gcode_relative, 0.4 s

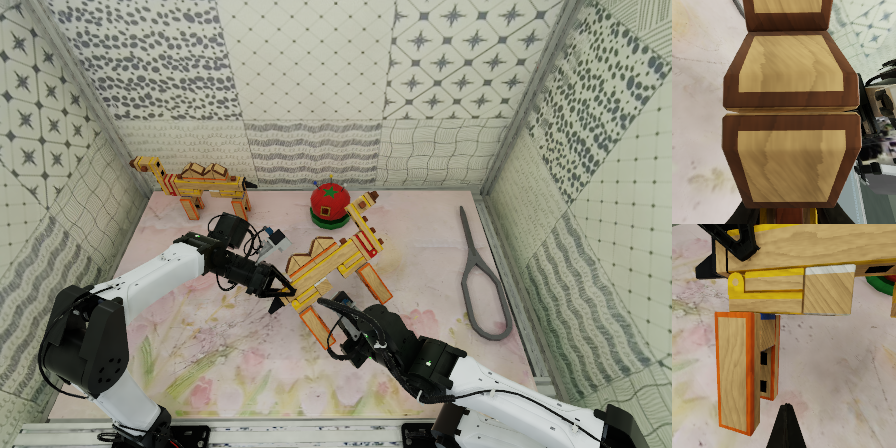R 197 -80 150, 58 56 -59, 72 -69 6, 0. L 268 33 177, -23 -90 -37, -62 -15 77, 31. Camera -107 -68 869, 63 0 -77, -1 -100 0

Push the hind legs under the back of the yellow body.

T1 G91 G1 X9.3 Y8.7 Z-10.2
T2 G91 G1 X0.0 Y0.0 Z0.0 A0.0 B0.0 C0.0 S0.0
